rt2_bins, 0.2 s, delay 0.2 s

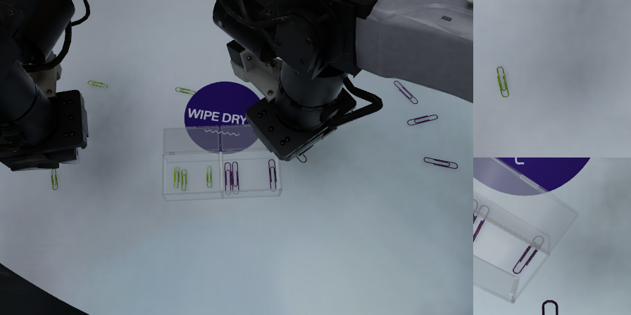R 256 -60 94, 1 1 -100, 56 -83 0, 9. L 247 219 94, -2 2 -100, 15 -99 -2, 22. Camera 55 18 567, 36 -2 -93, -4 -100 0

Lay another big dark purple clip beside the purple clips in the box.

0 127 135 120 127 129 132 241 127 136 119 129 130 132 194
